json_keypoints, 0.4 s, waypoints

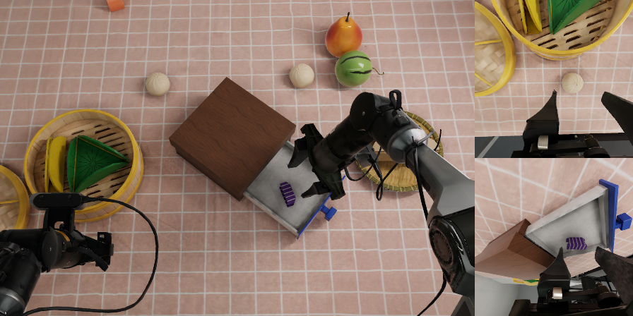R 323 -114 74, -13 44 -89, -95 -30 -1, 58. L 210 287 80, 21 -1 -98, -6 -100 0, 80. Camera 16 7 941, 38 0 -93, -5 -100 -2
{"right": {"points": [337.7, -167.6, 180.7, 359.6, -102.7, 74.8, 285.5, -125.8, 73.8]}, "left": {"points": [185.2, 288.4, 197.7, 206.7, 237.8, 80.1, 212.9, 337.1, 80.5]}}

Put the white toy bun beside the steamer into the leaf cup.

{"right": {"points": [335.8, -166.1, 177.1, 355.6, -100.7, 71.0, 281.1, -123.6, 71.6]}, "left": {"points": [185.1, 288.6, 197.6, 206.3, 237.7, 79.8, 212.6, 337.4, 80.3]}}
